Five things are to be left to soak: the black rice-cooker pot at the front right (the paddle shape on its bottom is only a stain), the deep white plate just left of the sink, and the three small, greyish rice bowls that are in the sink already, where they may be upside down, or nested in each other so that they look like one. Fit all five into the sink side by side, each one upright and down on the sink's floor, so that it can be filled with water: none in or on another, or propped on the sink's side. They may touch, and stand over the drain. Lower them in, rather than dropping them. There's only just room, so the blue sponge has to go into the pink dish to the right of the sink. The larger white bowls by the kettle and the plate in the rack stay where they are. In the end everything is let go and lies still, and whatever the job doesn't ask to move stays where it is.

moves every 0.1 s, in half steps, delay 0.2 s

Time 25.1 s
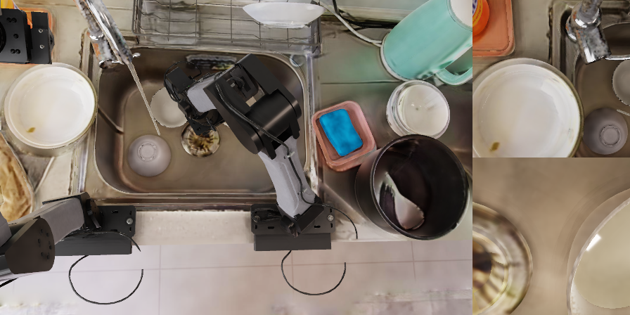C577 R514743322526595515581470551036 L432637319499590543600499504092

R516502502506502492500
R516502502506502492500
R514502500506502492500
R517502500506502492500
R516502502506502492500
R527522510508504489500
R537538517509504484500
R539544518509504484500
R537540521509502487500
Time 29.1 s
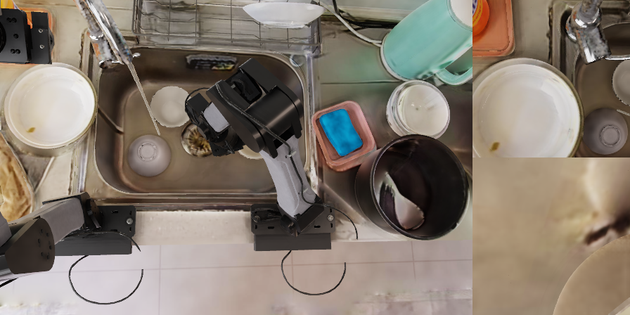C577 R531750306535593506589464529006 L432637319499590543600499504092

R533484435508534499495
R533486435508534499495
R526486452510526497495
R526500460505520493495
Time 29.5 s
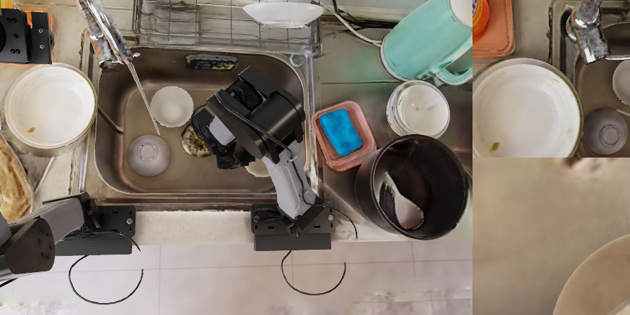C577 R535749296537593501592464516006 L432637319499590543600499504092

R521512471505514493495
R526520470501512491495
R529524469498508489495
R525522476498504489495
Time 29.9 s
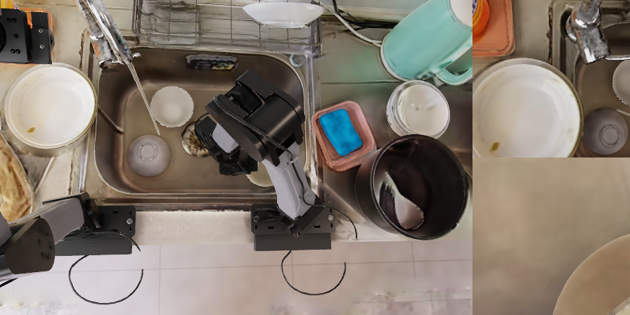C577 R537751291535594499594465505006 L432637319499590543600499504092

R520514482501502491495
R518504486501502491495
R518498486500502490495
R518496486500502490495
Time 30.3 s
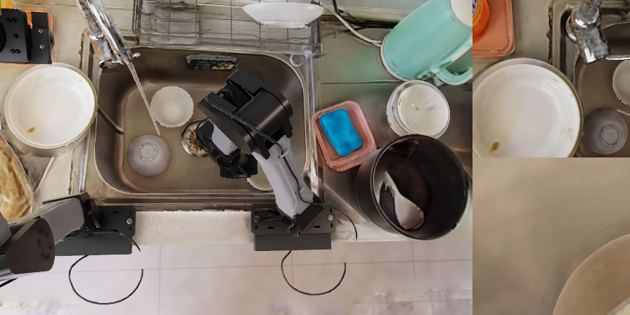C577 R538755289536593498593464503006 L432637319499590543600499504092

R518496486500502490495
R518496486500502490535
R518496486500502490535
R518496486500502490524
R516496487500500490500
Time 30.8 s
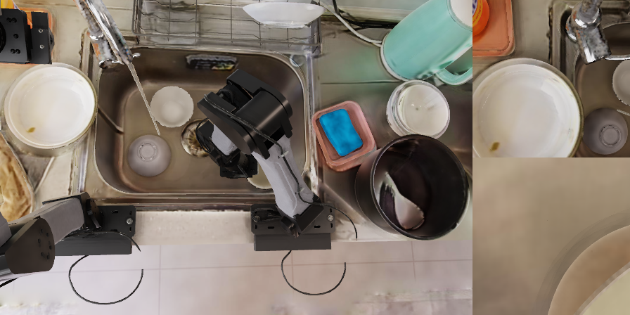C577 R538755289536593498593464503027 L432637319499590543600499504092

R517496490500500493500
R519494491499500492500
R513496495502500494500
R508496499501500496500
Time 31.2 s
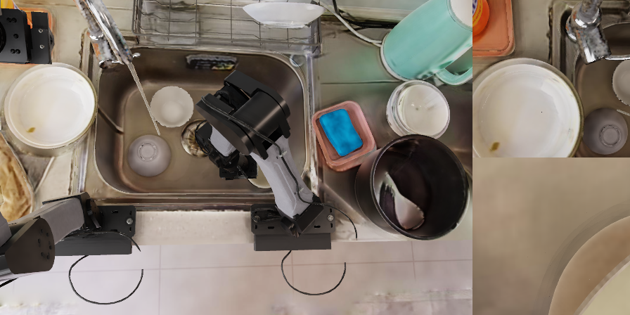C577 R538755289536593498593464502040 L432637319499590543600499504092

R506496502502500497500
R501498506503498500500
R497498510504498501500
R494500513505498503500
R495500511
R496498509
R500498507
R500498507
R500498507
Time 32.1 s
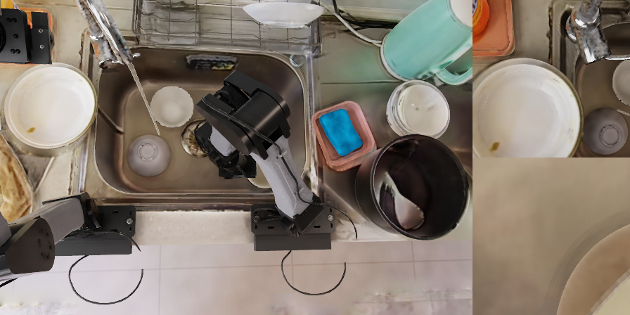C577 R538756289535594499594465501040 L432637319499590543600499504092

R501496506
R501496506
R501496506
R501496506
R501496506
R499496504
R499498504
R499498504
R490472503
R479448502
R469430502500502503500
R467426498499506504500
R466446510500516514500
R464464519500526524500
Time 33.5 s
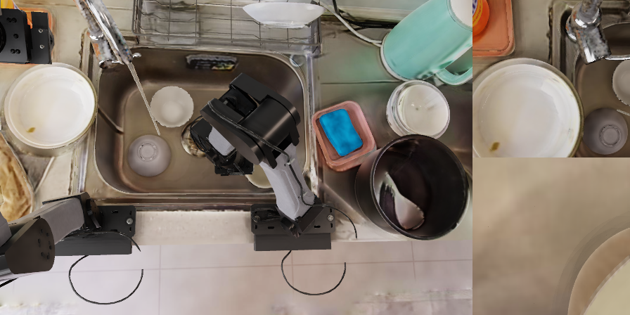C577 R533750292532595503595468502040 L432637319499590543600499504092

R457476533501530533500
R448480549504534540500
R432480562508532545500
R417478571510530549500
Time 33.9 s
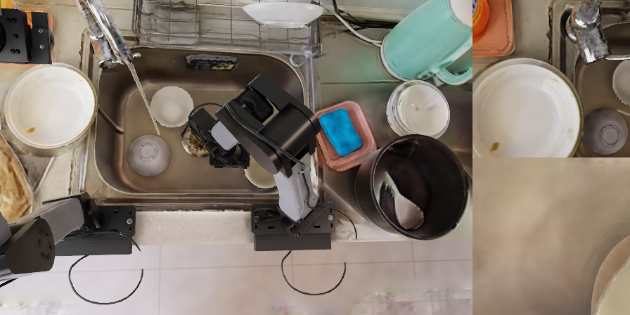C577 R528745296522597502597478492040 L432637319499590543600499504092

R426480560510522541500
R420478564509522539500
R418478567508522540500
R423478563509522536500
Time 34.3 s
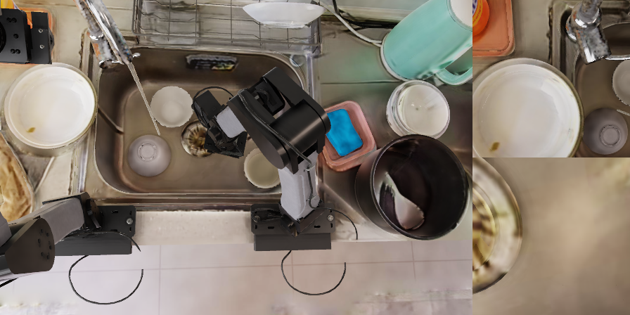C577 R521744304506600503598494480040 L432637319499590543600499504092

R424480566508524537500
R424486562505526538500
R437490551504522532500
R443492550504524532500
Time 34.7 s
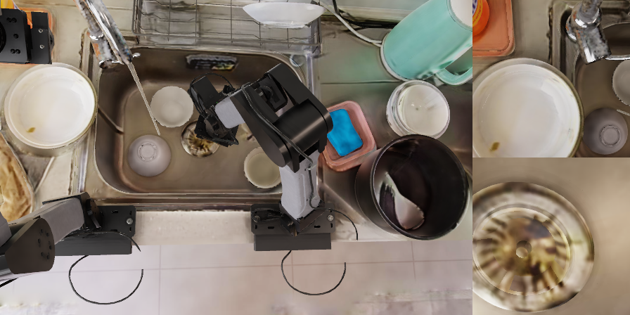C577 R511741313493599507595509471040 L432637319499590543600499504092

R449492545502522531500
R454492541502520528500
R454492544503518527500
R457494540504516525500
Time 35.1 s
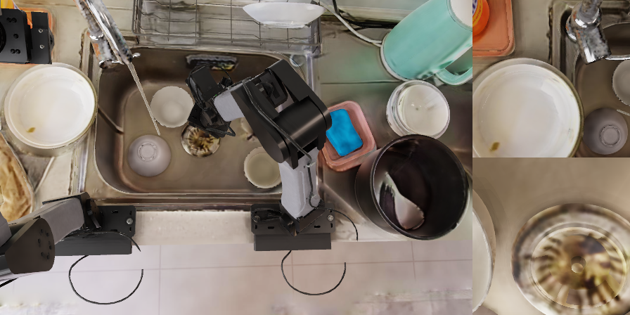C577 R505740319482598510590520462040 L432637319499590543600499504092

R462498537504514522500
R468504528502510518500
R471510524501508516500
R474514519501506513500
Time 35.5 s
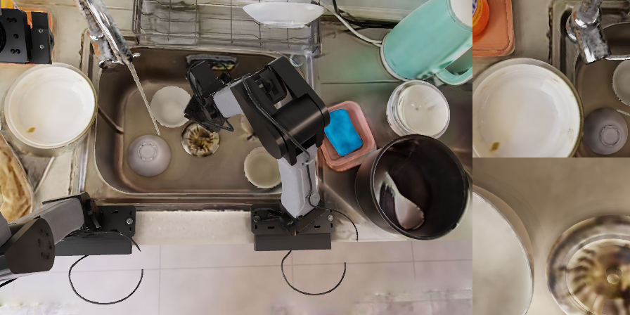C577 R502740323476596513586527457040 L432637319499590543600499504092

R476514517502504511500
R477514518503504510500
R474512519503504510500
R476508517503502510500
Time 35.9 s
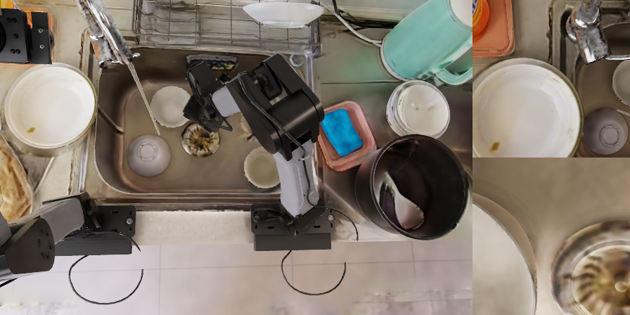C577 R501742324475596513585528455040 L432637319499590543600499504092

R478502517503502510500
R481498516503502510500
R482498514503502510500
R481498513503502510500
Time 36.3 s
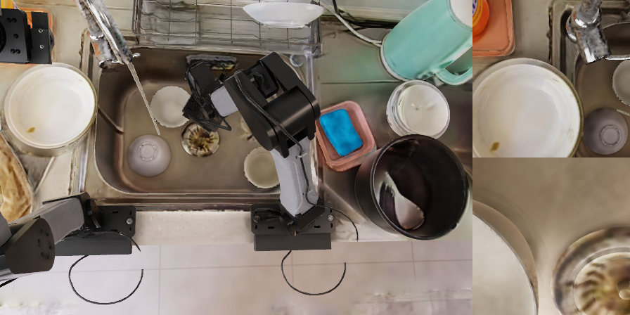C577 R500744324475596513584528454040 L432637319499590543600499504092

R481498513503502510500
R482498512503502510500
R482498512503502510500
R482498512501502508500
R483500510501502508500
R485500511501502508500
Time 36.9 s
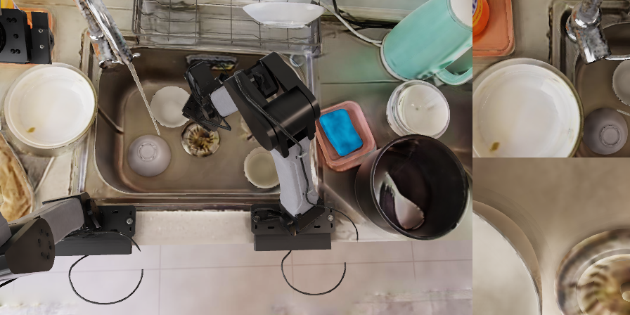C577 R500744325475596514584529455040 L432637319499590543600499504092

R485500511501502508500
R483500510501502508500
R483500510501502508500
R483500510501502508500
R483500510501502508500
R483500510501502508500
R483500510501502508500
R470518511502504511500
R457534512504504512500
R457538509504504512500
R458534507505502511500
R461524514505500511500
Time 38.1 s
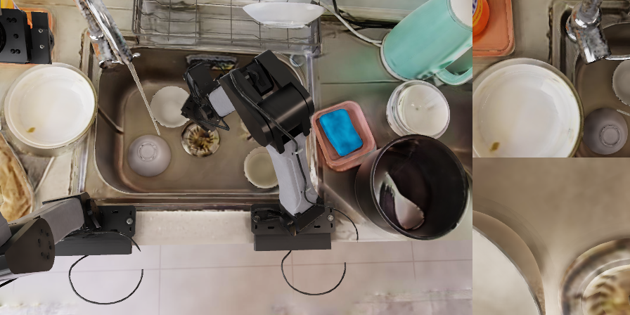C577 R499748326474596514583529453040 L432637319499590543600499504092

R466522517505500511500
R471520516506500509500
R474518509504500508500
R475516507503500507500
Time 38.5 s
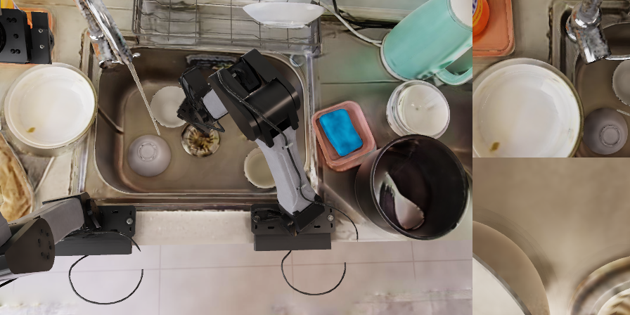C577 R496753326473595515583531453040 L432637319499590543600499504092

R475512507503500507500
R478506507503500507460
R482502504503498507460
R483500503503498507483
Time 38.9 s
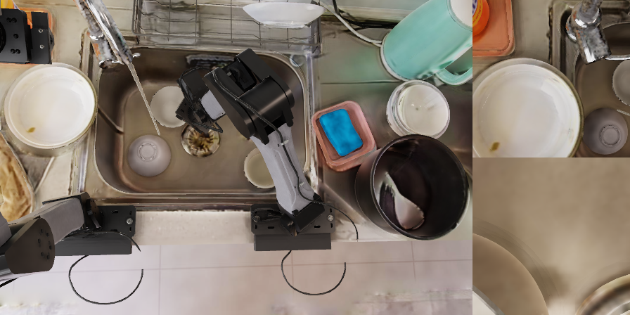C577 R495755327472595515582532453028 L432637319499590543600499504092

R483500503501498506500
R483500503501498506500
R483500503503498507500
R488500499500498503496
R493498495499496502496
R495498494
R495498494
R495498494
R495498494
R495500494
R495498494
R496498495
R495498494
R496498495
R495498494
R495498494
R495498494
R495498494
R496498495
R498452496503494507496
R498406499505490511496
R518400481506480512496
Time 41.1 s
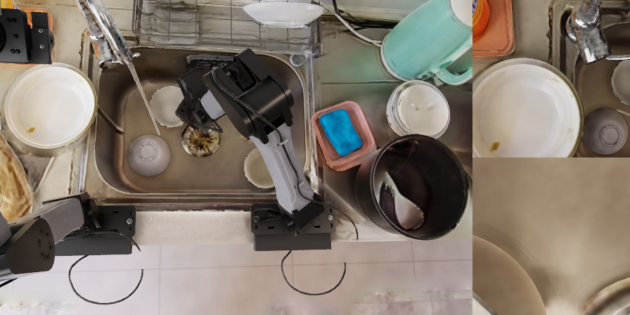C577 R495755327472595515582532453005 L432637319499590543600499504092

R527406482514474515496
R540434475515470513496
R551464460510470510496
R544474458509468511496
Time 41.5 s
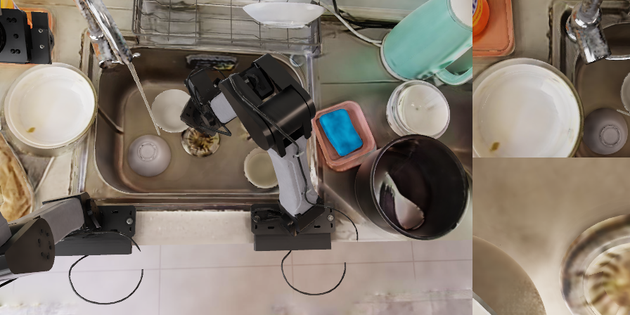C577 R499745320469594512586533460005 L432637319499590543600499504092

R533470464513466516496
R515468486516472519496
R499476480516470519496
R488488472514468518496
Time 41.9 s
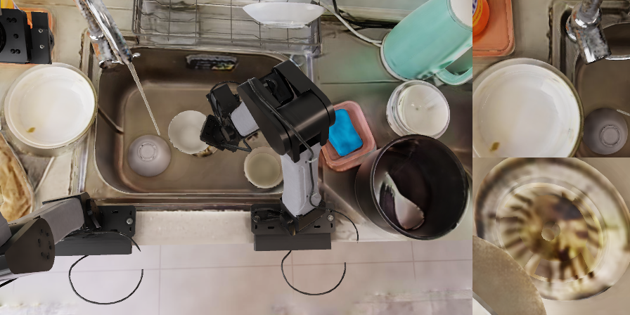C577 R511745307469595503591530471005 L432637319499590543600499504092

R486496454511466515496
R486494468510472514496
R482502463511472513496
R483508461509472511496
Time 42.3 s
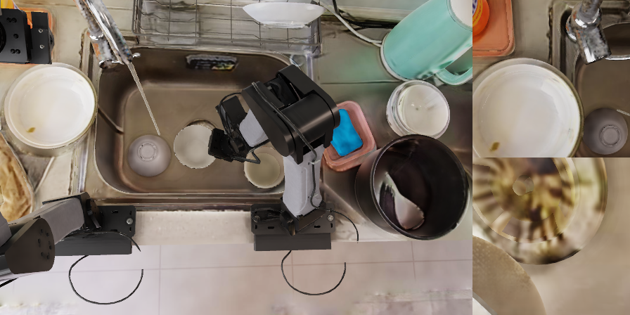C577 R514746299467594499593532483005 L432637319499590543600499504092

R487514456507474507496
R489522463504480508496
R487524476506484509496
R485522490507488510496
